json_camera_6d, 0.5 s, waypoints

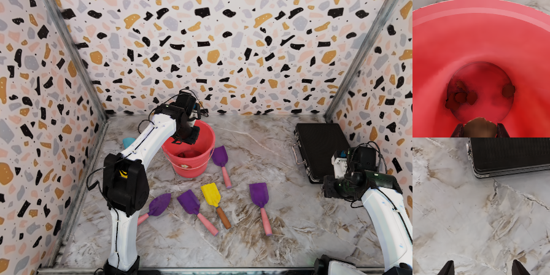R 427 174 790, 11 28 95, 99 6 -13, 49. L -67 4 923, 15 29 94, 93 28 -23, 23. Camera 876, 0 -65 -76
{"right": {"position": [0.427, 0.174, 0.790], "rotation": [0.097, -0.958, 0.268, 0.989, 0.062, -0.134], "gripper": 0.049}, "left": {"position": [-0.067, 0.004, 0.923], "rotation": [0.329, -0.916, 0.232, 0.932, 0.276, -0.234], "gripper": 0.023}}

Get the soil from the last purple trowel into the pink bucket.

{"right": {"position": [0.427, 0.174, 0.790], "rotation": [0.097, -0.958, 0.270, 0.989, 0.062, -0.134], "gripper": 0.050}, "left": {"position": [-0.070, 0.048, 0.974], "rotation": [0.321, -0.910, 0.260, 0.935, 0.262, -0.237], "gripper": 0.021}}
